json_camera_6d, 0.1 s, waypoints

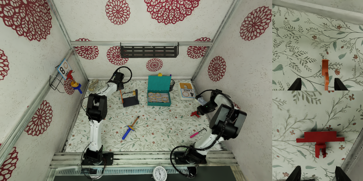R 517 172 895, -2 53 85, 95 -27 19, 51. L -169 -33 1031, -15 3 99, 97 -20 16, 47. Camera 885, 0 -64 -77
{"right": {"position": [0.517, 0.172, 0.895], "rotation": [-0.325, -0.807, 0.494, 0.945, -0.267, 0.187], "gripper": 0.051}, "left": {"position": [-0.169, -0.033, 1.031], "rotation": [-0.206, -0.979, -0.003, 0.967, -0.204, 0.155], "gripper": 0.047}}

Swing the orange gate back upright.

{"right": {"position": [0.524, 0.180, 0.897], "rotation": [-0.343, -0.786, 0.515, 0.939, -0.268, 0.217], "gripper": 0.050}, "left": {"position": [-0.162, -0.024, 1.035], "rotation": [-0.196, -0.979, 0.050, 0.970, -0.186, 0.155], "gripper": 0.046}}
